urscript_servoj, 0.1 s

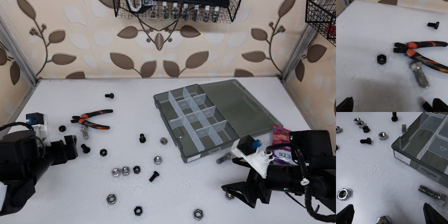R joints -1 64 25 -20 -44 -42, 234 -189 85, 38 69 -61, 84 -54 -8, 86. L joints -3 86 20 34 -9 -7, 363 313 62, 85 11 -52, 15 -99 5, 94. Camera 10 -13 571, 68 -2 -74, -3 -100 0
servoj([-0.0102, 1.1088, 0.4390, -0.3486, -0.7640, -0.7403]) # right
rq_move(22) # right
servoj([-0.0501, 1.5010, 0.3512, 0.5943, -0.1612, -0.1280]) # left
rq_move(0) # left

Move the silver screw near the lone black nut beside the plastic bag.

servoj([0.1100, 1.1337, 0.5658, -0.3714, -0.4200, -0.5036]) # right
rq_move(20) # right
